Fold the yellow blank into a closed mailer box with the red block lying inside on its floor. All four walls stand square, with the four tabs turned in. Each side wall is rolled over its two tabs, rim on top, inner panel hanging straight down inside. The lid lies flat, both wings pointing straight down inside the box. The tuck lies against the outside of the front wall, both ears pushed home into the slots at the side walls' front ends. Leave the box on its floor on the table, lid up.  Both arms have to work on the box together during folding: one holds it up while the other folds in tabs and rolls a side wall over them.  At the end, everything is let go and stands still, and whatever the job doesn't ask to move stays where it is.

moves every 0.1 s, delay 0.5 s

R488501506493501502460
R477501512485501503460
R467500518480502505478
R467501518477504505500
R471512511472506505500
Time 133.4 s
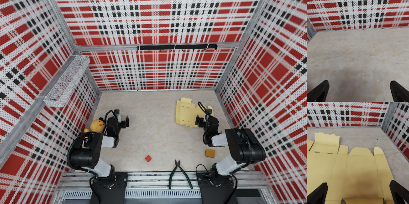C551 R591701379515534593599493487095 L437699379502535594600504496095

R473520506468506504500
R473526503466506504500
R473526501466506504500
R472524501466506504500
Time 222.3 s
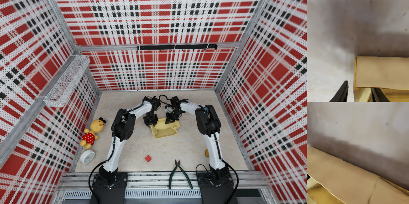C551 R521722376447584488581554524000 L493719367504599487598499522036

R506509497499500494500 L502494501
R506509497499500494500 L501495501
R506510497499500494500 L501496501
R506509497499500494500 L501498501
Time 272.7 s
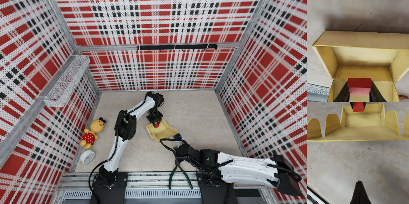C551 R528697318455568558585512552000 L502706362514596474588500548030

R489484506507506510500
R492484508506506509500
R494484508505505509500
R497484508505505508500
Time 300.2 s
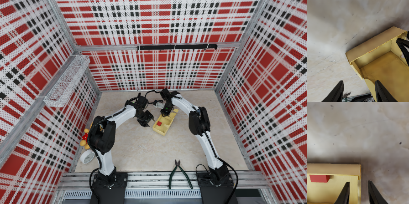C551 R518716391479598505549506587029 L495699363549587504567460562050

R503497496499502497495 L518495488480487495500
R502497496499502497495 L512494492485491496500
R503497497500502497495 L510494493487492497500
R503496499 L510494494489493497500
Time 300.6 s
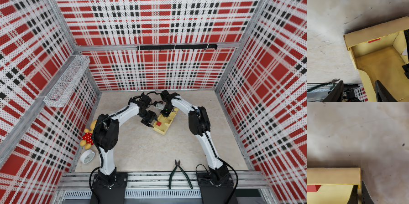C551 R518718392478597507550505587005 L502698360554584492555472579050

R501496499 L511495493488493497500
R500496498 L512496493488493497500
R499496499 L512496494488493497500
R498496500 L510495495490494497500
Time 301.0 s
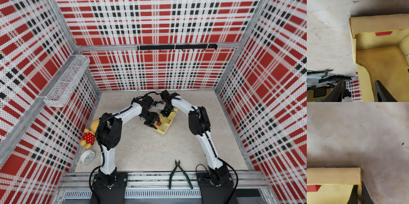C551 R519718392480598508551504586005 L506698358557581486546483587050

R498498500 L507494497493496497500
L505493498495497497500
L504494499497498498500
L503494499497499498500
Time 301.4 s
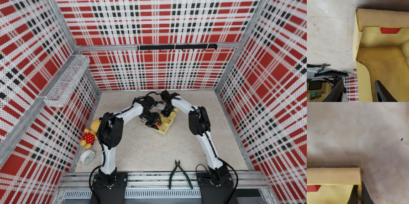C551 R519718392481598508553503585005 L509699357559579482540490591050

L503495499497499498500
L503495499
L501498498
hold
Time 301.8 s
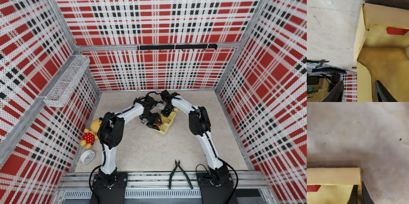C551 R519717392481598508552503585005 L509699356560577481537494593050

hold
hold
hold
hold
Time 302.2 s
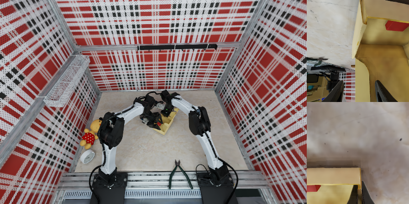C551 R519717392481598508552503585005 L511697356562576481536494593050

hold
L506500502
L513501504
L518503501
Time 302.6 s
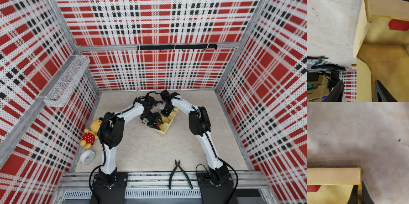C551 R519717392481598508552503585005 L510697356562576480536495593050

L519504495
L513503495
L505502496
L497503495
L493503493
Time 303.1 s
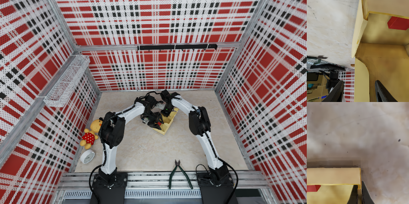C551 R519717392481598508552503585005 L513698356562576479537496593050

L493499492
L495492495504500499500
L495488495505500498500
L495488495505500499500
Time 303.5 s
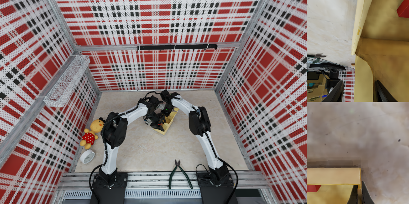C551 R519717392481598508552503585005 L516699354562575477537498593050

L495490494505500499500
L495490494505500499500
L496491495504500499500
L497491498504500499500
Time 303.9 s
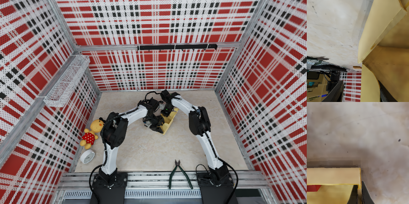C551 R519717392481598508552503585005 L515701351561576476537499593050

L499491500504500499500
L499492500504500499500
L499492499504500499500
L499492500504500499500
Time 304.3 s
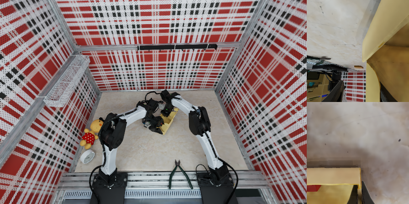C551 R519717392481598508552503585005 L514701349561576477537499593050

L499492500504500499500
L499494501503500500500
hold
L499502500
L499502500
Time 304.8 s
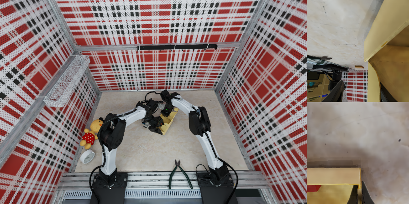C551 R519717392481598508552503585005 L513700349561576477537498593050

L500502499
hold
hold
hold
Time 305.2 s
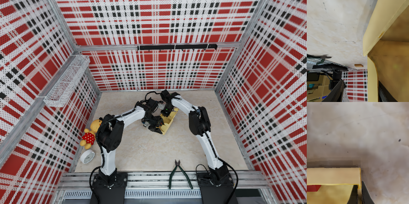C551 R519717392481598508552503585005 L513698349562576479537496593050

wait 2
L499500500
L497500500
L487494508
L476488517
L474485519
L474489521509500498460
L477499515515501498460
L478504513521502499471
L478502519527501498490
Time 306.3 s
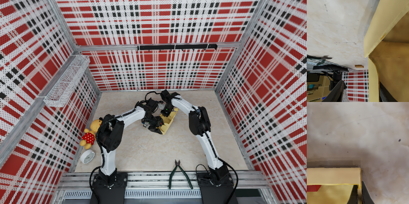C551 R519717392481598508552503585005 L511698350561577479537496593050

L480502528531501498500
L480504533533500498500
L482506535533500498500
L484507535534500498500
